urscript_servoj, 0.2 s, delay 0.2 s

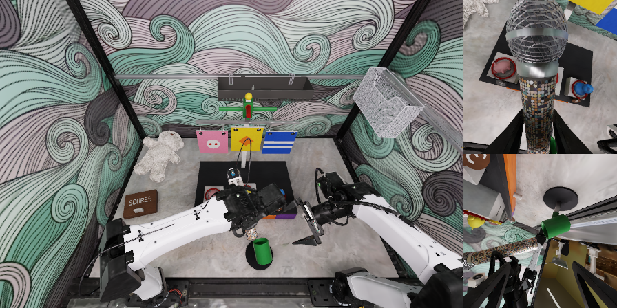R joints 10 73 51 -68 -57 70, 162 -128 175, -15 82 -55, -89 -36 -29, 97. L joints -65 94 86 -66 -33 -77, 233 25 208, 61 1 -80, 24 -96 17, 40. Camera -55 59 792, 65 0 -76, 0 -100 0
servoj([0.1782, 1.2704, 0.8905, -1.1919, -0.9927, 1.2227]) # right
rq_move(1) # right
servoj([-1.1275, 1.6361, 1.5047, -1.1452, -0.5817, -1.3414]) # left
rq_move(149) # left

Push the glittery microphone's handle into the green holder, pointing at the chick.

rq_move(0) # right
servoj([-1.1507, 1.6661, 1.5569, -0.9890, -0.6896, -1.1655]) # left
rq_move(255) # left
